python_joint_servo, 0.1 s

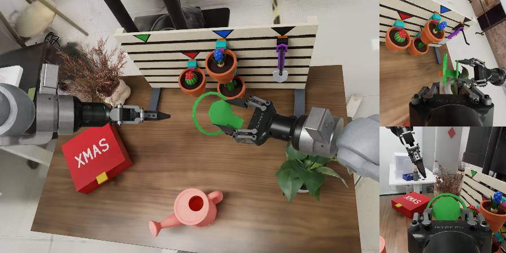R joints 45 24 -116 113 71 24 -20, 430 -77 279, 34 90 -26, 94 -34 8, 58. L joints -29 -17 67 -125 -153 33 -27, 401 44 331, 27 -72 -64, -28 -70 66, 31. Camera 162 -186 857, 36 28 -89, 11 -96 -26
right.servo_j([0.791, 0.422, -2.032, 1.975, 1.235, 0.417, -0.344])
right.gripper.move(0.058)
left.servo_j([-0.508, -0.290, 1.174, -2.180, -2.679, 0.576, -0.472])
left.gripper.move(0.031)

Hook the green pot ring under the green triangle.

right.servo_j([0.743, 0.434, -1.974, 1.986, 1.202, 0.470, -0.359])
right.gripper.move(0.017)
left.gripper.move(0.030)
